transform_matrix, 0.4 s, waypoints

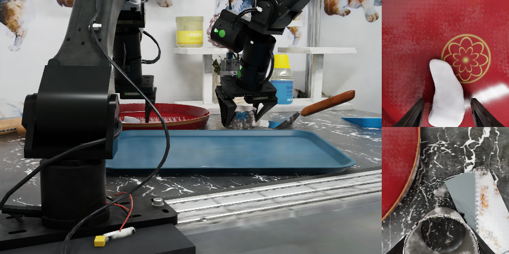R 411 -127 20, 45 -4 -89, -4 -100 2, 69. L 501 89 19, 28 -12 -95, -40 -92 0, 65. Camera -454 385 187, 89 -41 -18, -42 -91 0
right matrix: 0.891 -0.043 0.452 0.411 -0.030 -0.999 -0.036 -0.127 0.453 0.019 -0.891 0.020; gripper: 0.069
left matrix: 0.873 -0.401 0.276 0.501 -0.382 -0.916 -0.124 0.089 0.302 0.003 -0.953 0.019; gripper: 0.065

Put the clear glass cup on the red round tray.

right matrix: 0.886 -0.046 0.461 0.411 -0.037 -0.999 -0.029 -0.127 0.462 0.009 -0.887 0.060; gripper: 0.028
left matrix: 0.890 -0.382 0.250 0.487 -0.369 -0.924 -0.097 0.106 0.268 -0.006 -0.963 0.049; gripper: 0.066
